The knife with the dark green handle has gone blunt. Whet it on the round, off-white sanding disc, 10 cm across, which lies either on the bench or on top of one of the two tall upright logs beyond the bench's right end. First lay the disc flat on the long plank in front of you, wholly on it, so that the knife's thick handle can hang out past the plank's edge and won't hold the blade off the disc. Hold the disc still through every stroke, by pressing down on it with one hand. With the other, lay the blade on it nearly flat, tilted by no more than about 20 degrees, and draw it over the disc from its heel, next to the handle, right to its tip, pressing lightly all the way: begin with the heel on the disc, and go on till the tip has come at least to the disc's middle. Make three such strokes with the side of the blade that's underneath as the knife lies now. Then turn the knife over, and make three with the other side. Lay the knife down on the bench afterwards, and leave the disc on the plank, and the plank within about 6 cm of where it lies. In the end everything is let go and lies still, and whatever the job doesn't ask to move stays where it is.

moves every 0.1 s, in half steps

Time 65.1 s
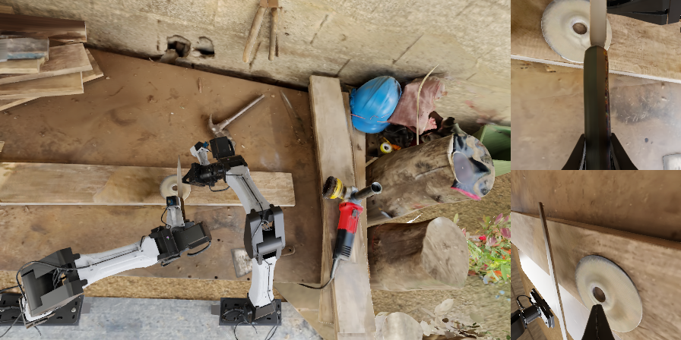C563 R512777350433574497573567513000 L515771312513584552596475516022

R526576480481506488500 L453528496503500556490
R528568480481506488500 L454528498502500546490
R532564479481506488500 L456526500501500536490
R534564479481506488500 L462526501503500532490
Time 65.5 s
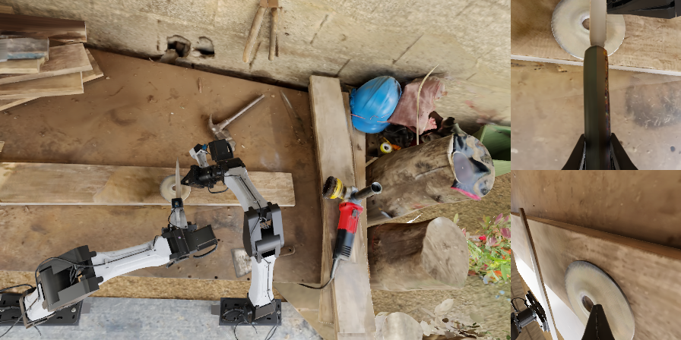C563 R511782350433574497573567513000 L513775312501586552598489516022

R534566475479506488500 L468526501502500528490
R532560473479504488500 L472518502502500526490
R534558475481504488500 L474516502502502522490
R534560475479504488500 L474516502502500518490
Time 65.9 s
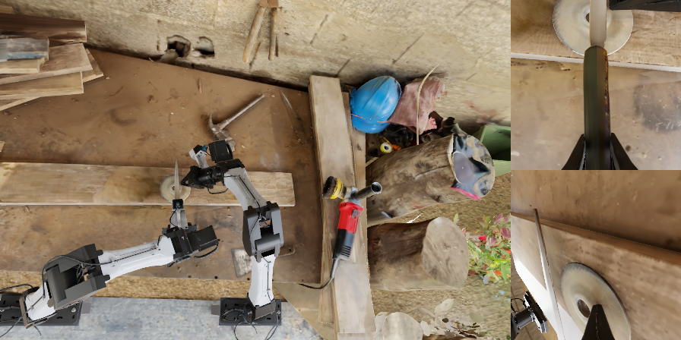C563 R511783350432574498573567514000 L512778311497586551599494516022

R536564475479506486500 L474520502502500518490
R536566473479506486500 L474522502502500518490
R536566473479506486500 L474520502502500518490
R536566473479506484500 L474516502501500516490
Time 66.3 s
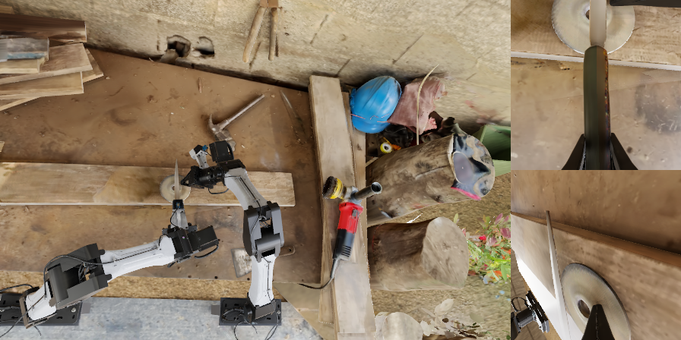C563 R511783350431572498571569514000 L513779311497586551599494516022

R536564473478506482500 L474512502501500516490
R536564473478506482500 L474512502501500516490
R538564473478506482500 L472512500501500516490
R536562471478504482500 L474512500501500516490
R534562471478504482500 L476508500501500512490
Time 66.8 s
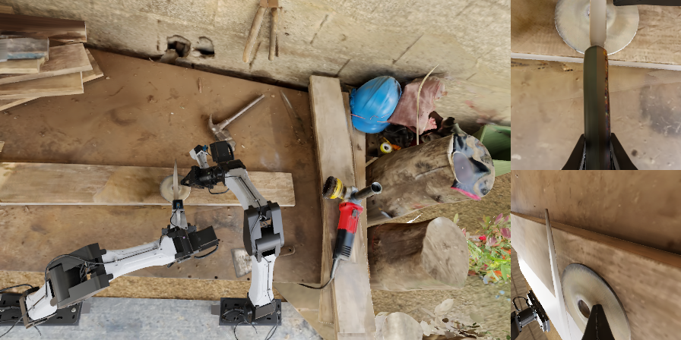C563 R511783350430571498571569514000 L512780312495586551599497516022

R534560471478504482500 L482506500501500510490
R534560473478504482500 L488504499501500506490
R534560471478504480500 L492502499
R534560473480504480500 L496504500
